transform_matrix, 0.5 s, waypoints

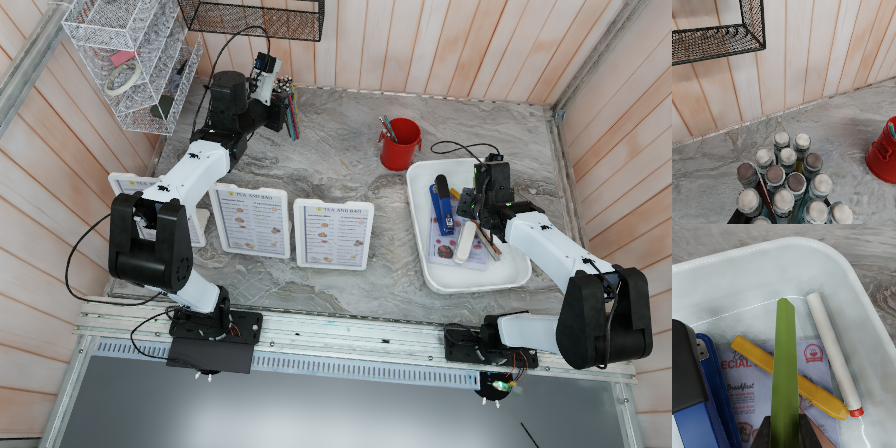R 326 -273 99, 63 -13 -77, -17 -98 3, 16. L 459 196 259, 85 -41 -33, -43 -90 1, 31. Camera -188 38 921, 46 2 -89, 8 -100 2
right matrix: 0.759 -0.174 0.628 0.326 -0.116 -0.984 -0.134 -0.273 0.641 0.029 -0.767 0.099; gripper: 0.016
left matrix: 0.300 -0.428 0.853 0.459 -0.130 -0.904 -0.408 0.196 0.945 0.012 -0.326 0.259; gripper: 0.031

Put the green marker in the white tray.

right matrix: 0.757 -0.176 0.629 0.330 -0.103 -0.983 -0.151 -0.277 0.645 0.049 -0.762 0.067; gripper: 0.010
left matrix: 0.301 -0.430 0.851 0.459 -0.130 -0.903 -0.410 0.196 0.945 0.013 -0.327 0.259; gripper: 0.000
